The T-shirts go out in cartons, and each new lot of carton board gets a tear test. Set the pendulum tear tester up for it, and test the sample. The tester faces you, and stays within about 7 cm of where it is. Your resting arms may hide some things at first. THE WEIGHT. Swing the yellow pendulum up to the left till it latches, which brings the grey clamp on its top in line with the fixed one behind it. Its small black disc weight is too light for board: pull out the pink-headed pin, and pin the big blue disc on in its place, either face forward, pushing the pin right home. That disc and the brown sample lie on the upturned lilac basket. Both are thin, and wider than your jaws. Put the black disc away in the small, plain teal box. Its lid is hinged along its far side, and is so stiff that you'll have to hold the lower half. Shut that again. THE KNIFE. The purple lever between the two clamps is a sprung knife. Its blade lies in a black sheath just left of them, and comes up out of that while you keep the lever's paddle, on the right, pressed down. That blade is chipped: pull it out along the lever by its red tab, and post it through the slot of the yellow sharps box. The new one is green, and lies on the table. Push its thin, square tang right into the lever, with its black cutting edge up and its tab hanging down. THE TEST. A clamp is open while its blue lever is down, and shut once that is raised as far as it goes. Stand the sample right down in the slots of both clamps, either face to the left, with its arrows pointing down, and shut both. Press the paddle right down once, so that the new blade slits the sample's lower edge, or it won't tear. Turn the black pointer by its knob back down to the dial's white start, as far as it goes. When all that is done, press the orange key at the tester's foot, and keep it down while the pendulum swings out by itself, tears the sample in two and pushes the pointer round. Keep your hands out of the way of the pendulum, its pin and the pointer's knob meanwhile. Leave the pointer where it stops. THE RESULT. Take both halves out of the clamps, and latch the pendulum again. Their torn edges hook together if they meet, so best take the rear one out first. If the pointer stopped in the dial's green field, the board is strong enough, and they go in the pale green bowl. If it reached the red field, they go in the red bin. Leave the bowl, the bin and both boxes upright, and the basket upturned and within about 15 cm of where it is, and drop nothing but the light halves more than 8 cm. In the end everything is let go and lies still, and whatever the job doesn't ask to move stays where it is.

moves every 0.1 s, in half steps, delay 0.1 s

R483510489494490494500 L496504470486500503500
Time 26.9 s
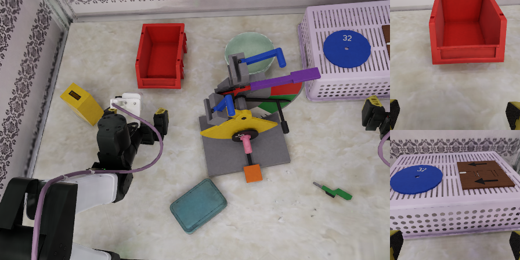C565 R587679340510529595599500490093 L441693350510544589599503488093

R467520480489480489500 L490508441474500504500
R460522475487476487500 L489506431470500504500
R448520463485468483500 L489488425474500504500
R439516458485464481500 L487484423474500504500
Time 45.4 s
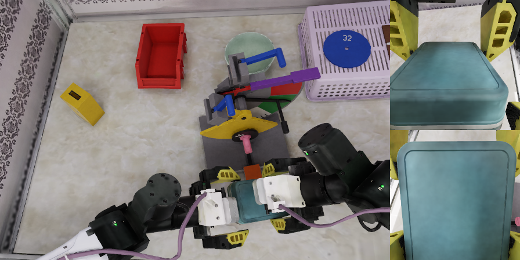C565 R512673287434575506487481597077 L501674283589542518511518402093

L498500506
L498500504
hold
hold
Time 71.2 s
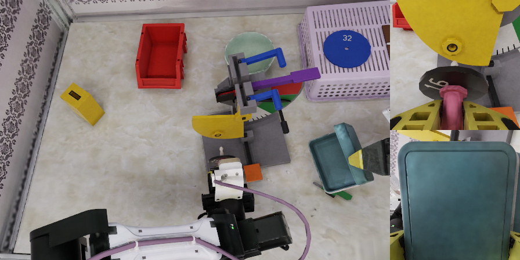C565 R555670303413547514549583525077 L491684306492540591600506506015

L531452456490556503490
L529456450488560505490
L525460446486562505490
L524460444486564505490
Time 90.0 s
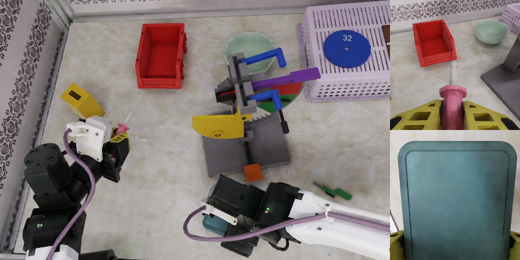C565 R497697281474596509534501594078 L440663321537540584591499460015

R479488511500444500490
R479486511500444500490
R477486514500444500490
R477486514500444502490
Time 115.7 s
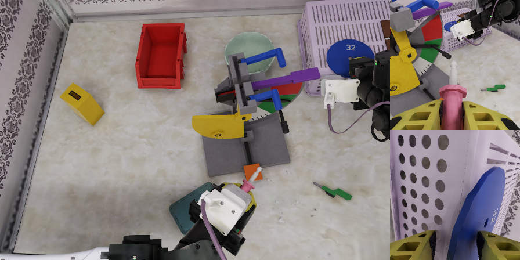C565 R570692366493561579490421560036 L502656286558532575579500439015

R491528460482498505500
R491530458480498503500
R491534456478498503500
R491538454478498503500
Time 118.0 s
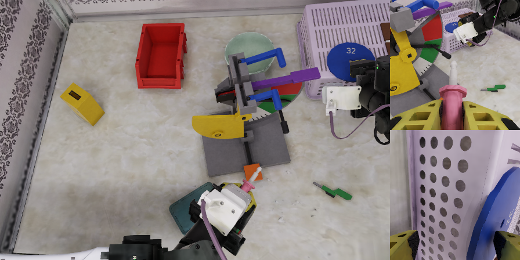C565 R570695361492567573490426567070 L502656286558532575579500439015

R490428533528492506500
R483402549549484509493
R479390549563478512493
R477376548575472511495
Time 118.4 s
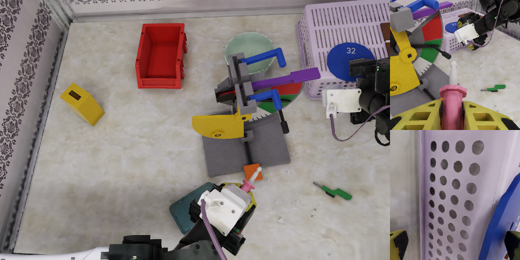C565 R570696360489567573491426566083 L502656286558532575579500439015

R479370541579470511500
R480360537585470510500
R482360533585470510500
R484364527585472509500
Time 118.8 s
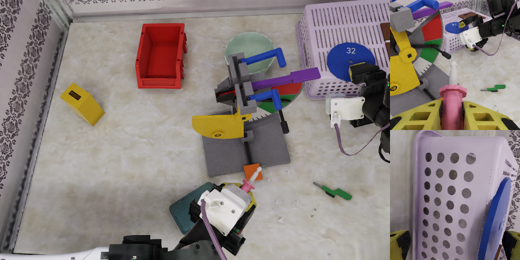C565 R568694358476550583491413549080 L502656286558532575579500439015

R487376523579474509495
R489394519573476507495
R491412513567478508489
R491420509565478508491
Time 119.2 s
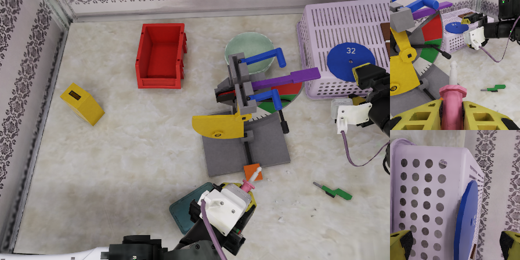C565 R568690358467532589492405531074 L502656286558532575579500439015

R490416505567478508486
R490410503569478508490
R494420504554484504495
R499430508540490503500
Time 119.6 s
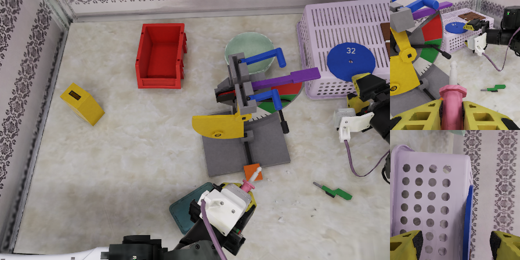C565 R568691356458516589495401515059 L502656286558532575579500439015

R503440510530496502500
R505454512522500501500
R507464514518502501500
R507468514516502501500
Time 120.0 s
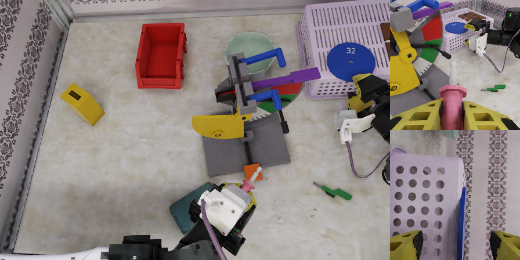C565 R567690356457513589495401513059 L502656286558532575579500439015

R509472513514502499500
R511474515512504499500
R513476515512504499500
R511474515512504499500
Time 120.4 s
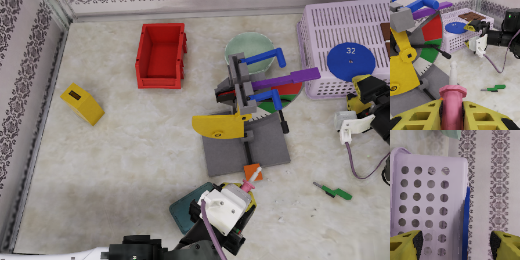C565 R568691356457515589495401514059 L502656286558532575579500439015

R511472515514504499500
R511468515514504499500
R511466517516504499500
R509466517516504499500
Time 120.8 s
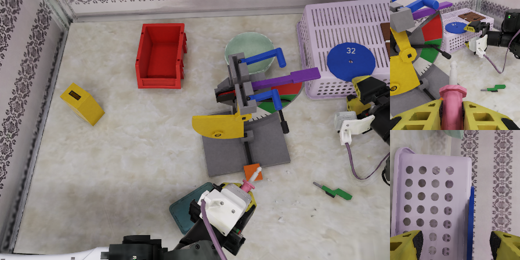C565 R568692356457516589495401516059 L502656286558532575579500439015

R511464517516504499500
R509464515516504499500
R507464516516502499500
R505466514516502499500
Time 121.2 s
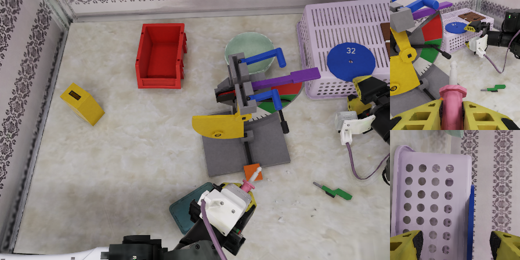C565 R568692356457515589495401515059 L502656286558532575579500439015

R503474512512500499500
R503484508508500499500
R500494504
hold
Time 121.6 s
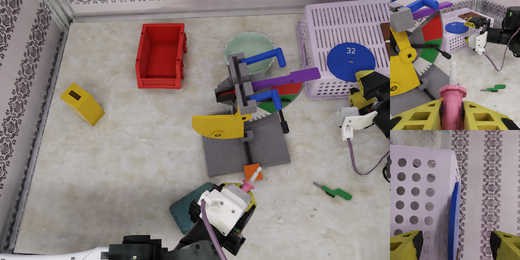C565 R569688357458510590495400508059 L502656286558532575579500439015

hold
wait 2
R496504502500500502490
R494506506500500502490
R493506509502500504485
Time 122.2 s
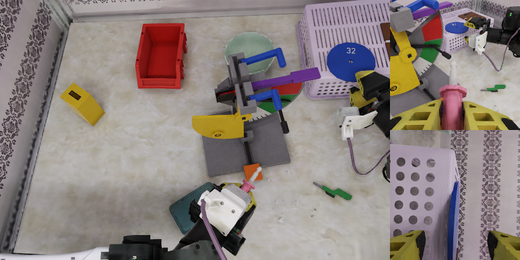C565 R569689358458509590495400508052 L502656286558532575579500439015

R491502511504500504490
R491498511506500504485
R491498511508500503490
R490494507506500502495
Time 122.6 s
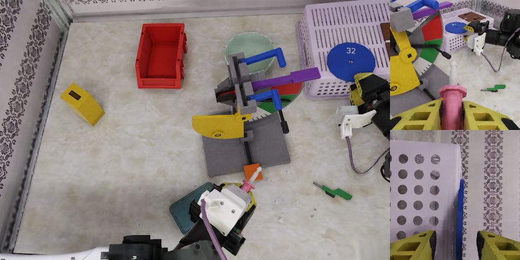C565 R569690359459508591497400507033 L502656286558532575579500439015

R490494503
R490492501
R490492501
R490494501
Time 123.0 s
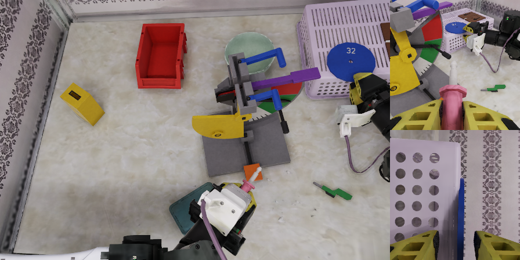C565 R569690360459507591498400506031 L502656286558532575579500439015

R492494501
R496496500
R500496500
hold
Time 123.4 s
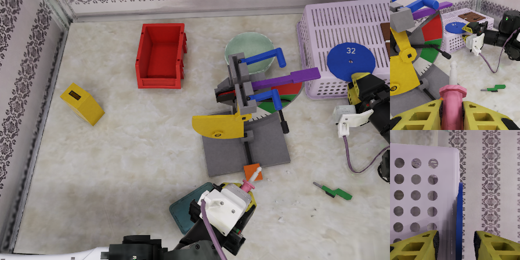C565 R568690360458506591498400506031 L502656286558532575579500439015

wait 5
R500498500502500500469
R500498500502500500469
R500498500500500500489
R500508500
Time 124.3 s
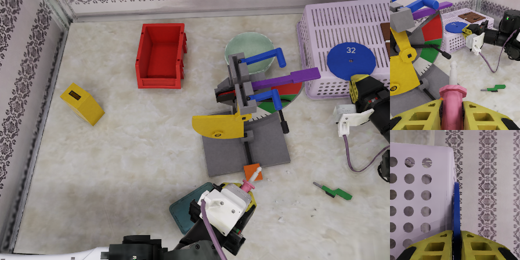C565 R568689360459504591498400503005 L502656286558532575579500439015

R500508500
R500508500
R500506500
R500506500
R500506500
R500506500
R500506500
R500506498
R500508498
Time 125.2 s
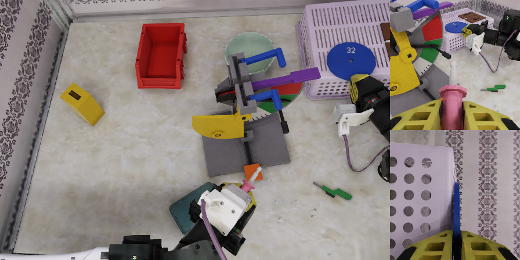C565 R568689360459504591498400504005 L502656286558532575579500439015

R500508498
R500508498
R500506498
R500506498
R500506498
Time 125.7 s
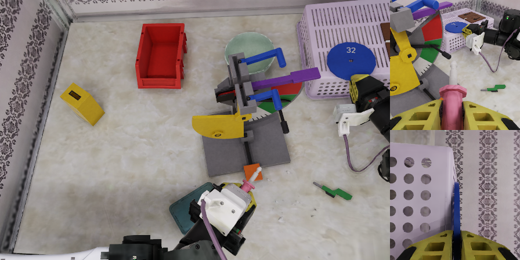C565 R568689360459505591498400504005 L502656286558532575579500439015

R500508498
R500506498
R500506498
R500506498
R500506498
R500506498
R500506498
R500506500
R500506498
R500504498
R500504500
R500504500
hold
R499496490492500501496
R497486482482500503496
R494468464477500510496
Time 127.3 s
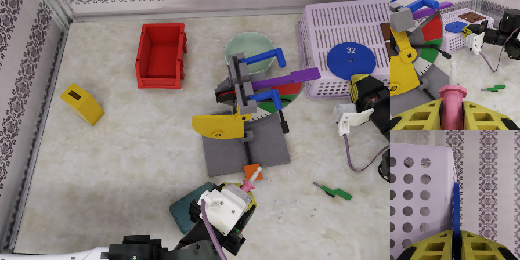C565 R568688360459506591498400506005 L502656286558532575579500439015

R489460451473502516496
R478456435471502524496
R471456430474502530496
R476462445482502525496
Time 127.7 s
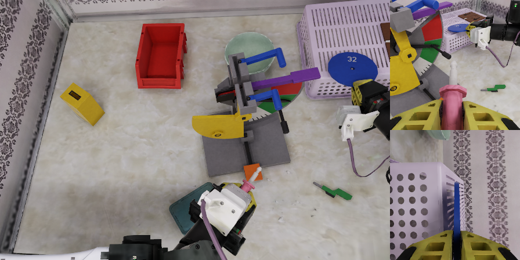C565 R566684352459519589505403522005 L502656286558532575579500439015

R474466444482502525496
R472468438480502525496
R472472440481502523496
R472474434477502524496
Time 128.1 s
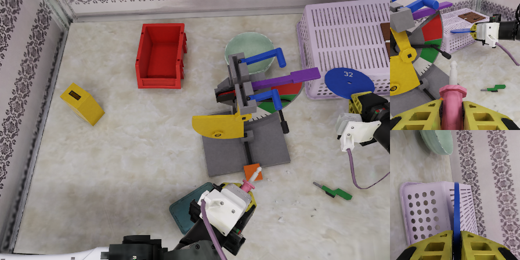C565 R562680342458526587516408535005 L502656286558532575579500439015

R471474432475502524496
R474472434477502522496
R472454438483504523496
R474448438485506523496
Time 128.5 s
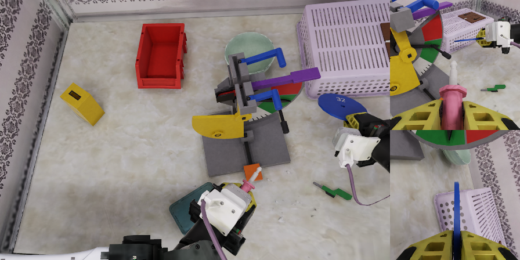C565 R558680329456538582526418552005 L502656286558532575579500439015

R474450438485506523496
R470436436490506525496
R466426436492508529496
R460408442494508534496
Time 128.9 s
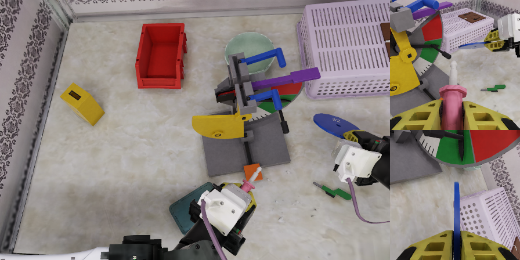C565 R553676317454544577535429562005 L502656286558532575579500439015

R457388457499510540496
R452376473497510546496
R447364483499510552496
R441360492500508556496
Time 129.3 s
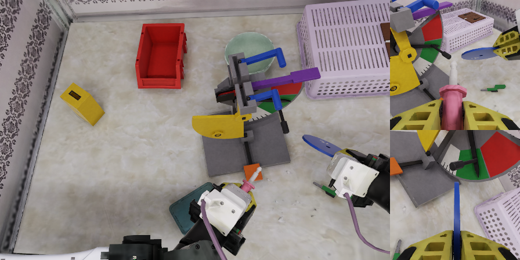C565 R546671306449548571545445570005 L502656286558532575579500439015

R438360496502506560496
R436362502500502560496
R432364506500500560496
R430364509498500562496
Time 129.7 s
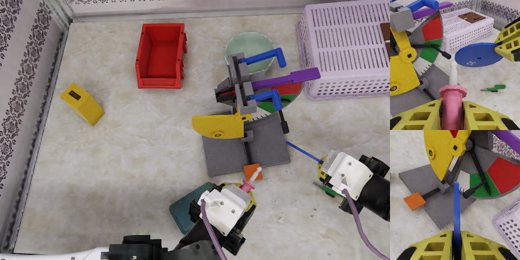C565 R537662301440546566556465575005 L502656286558532575579500439015

R428368509496498564496
R430366509494498567496
R428360509494498569496
R441360510508496560496
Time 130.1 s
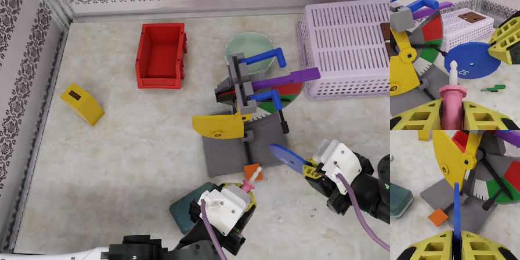C565 R529660299434547559562490578005 L502656286558532575579500439015

R457370515527492540496
R471384518543490521496
R475388520545490517496
R475388520545490519496
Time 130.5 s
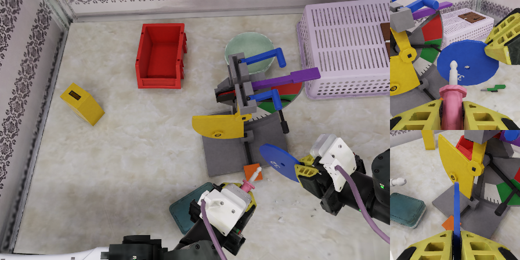C565 R526658299431546556563500577005 L502656286558532575579500439015

R477388522543492521496
R477388522541494521496
R477388522541494521496
R477388522539494521496
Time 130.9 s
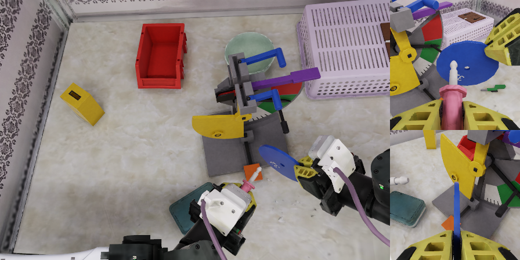C565 R526658299431546556562498578005 L502656286558532575579500439015

R479394521537494522496
R483412519533496520496
R485436513525496518496
R489452509519496515496
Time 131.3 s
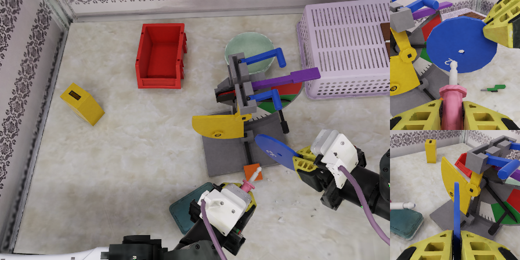C565 R524649300428537559561493579005 L502656286558532575579500439015

R492462507515498513496
R494472504511498509496
R496480502506500506496
R498490502
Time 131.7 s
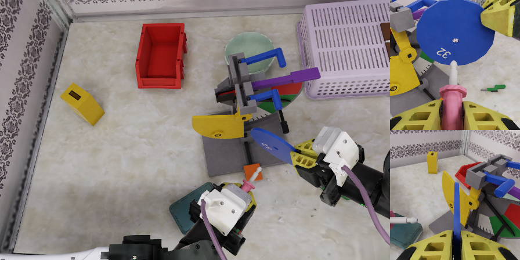C565 R523645301426530560560491580005 L502656286558532575579500439015

R500496500
hold
hold
hold
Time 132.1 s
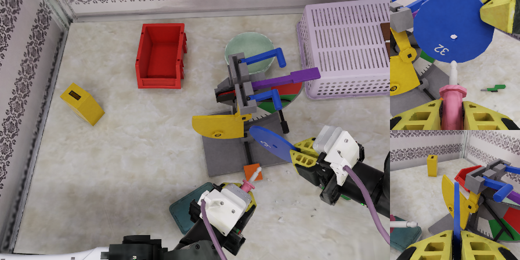C565 R523644301425528560560490579005 L502656286558532575579500439015

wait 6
L507498512
L516498523
L522498529
L528492528
L525482518500506496490
L527476514500508494490
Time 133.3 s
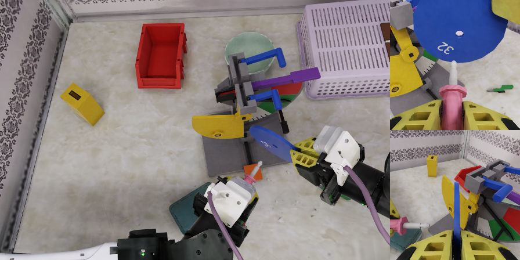C565 R523644301425528560560490579005 L503658290555534576580503440015

L525476512502506494490
L525482514502506494490
L523484515500506494490
L523482517500504494490
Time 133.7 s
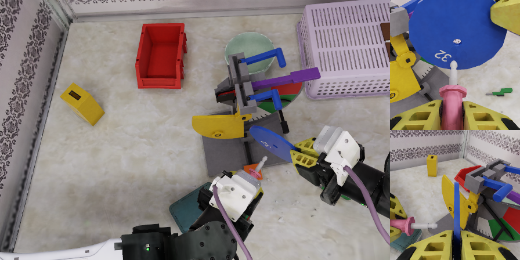C565 R523644301425529560560490579005 L505658292556534575580503440015

L525480516500504494490
L523480511502506494490
L516482507502506494490
L512482503502506494490
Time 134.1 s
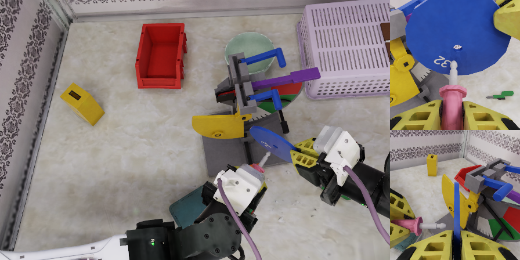C565 R523644301425529560560490579005 L507657294556534575580502440015

L510484503502504494490
L510484503500504494490
L508486503
L506488502
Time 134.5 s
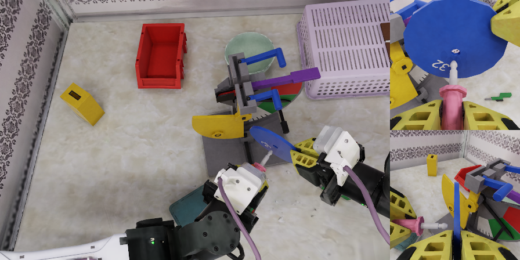C565 R523644301425529560560490579005 L508656294558534575579501438015

L504492500
L502496498
hold
hold
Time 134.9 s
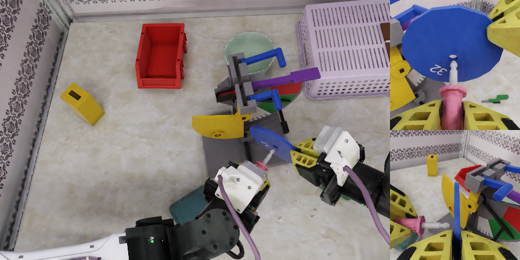C565 R523644301425529560560490579005 L509655294559533574578500438015

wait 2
L502500504
L504500506
L505500510
L507504510
L507504512
L509502509
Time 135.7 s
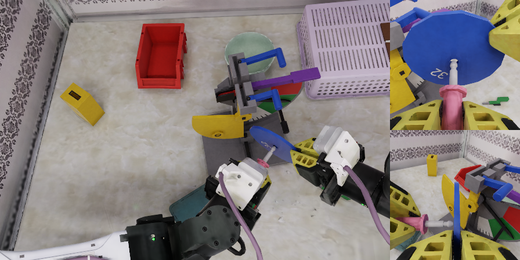C565 R523644301425529560560491579005 L509655296559533574578500438015

L511500513
L513500515
L515500519
L515500517
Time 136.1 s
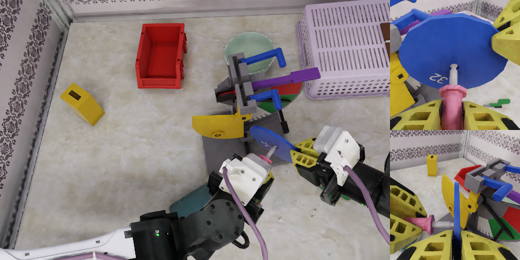C565 R523644301425529560560491579005 L510655298559533574578500438015

L513500515
L513500515
L513500515
L513500515
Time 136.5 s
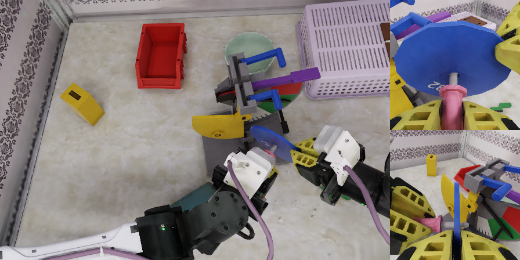C565 R523644301426529560560490579005 L512655300559533574578500438015

L511500511
L507502508
L504502504
L502502502
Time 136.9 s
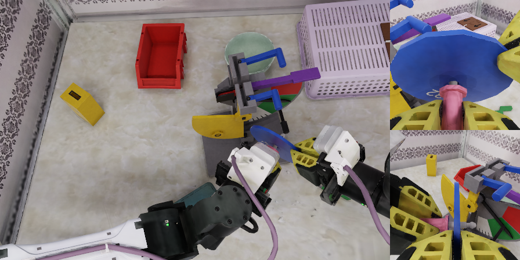C565 R523644301426529560560490579005 L514654301559533574578500438015

L502502502
L502504502
L502502502
hold
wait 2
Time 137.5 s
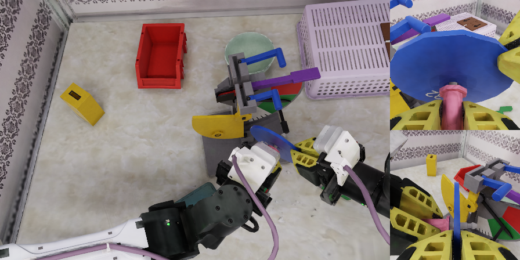C565 R523644301426529560560490579005 L514654302559533574578500438015

R500500502500500500514
R500500500500500500513
R500500500500500500510
R502506502
R500510502 L498496500
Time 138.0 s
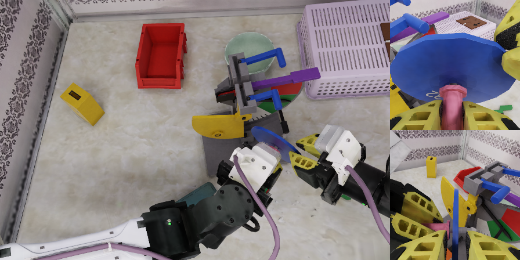C565 R523643301425528561561490579017 L514655302559534573578500437015

R500510502 L498496500
R500510500 L498496500
R500510500 L498496500
R500510500 L498496500
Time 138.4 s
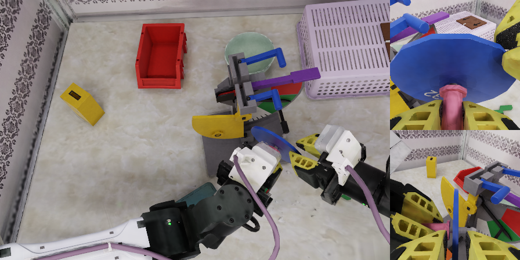C565 R523643301425528561561490579017 L514655302559534573578500437015

R500508500 L498496500
R500510500 L498496500
R500508500 L498496500
R500508500
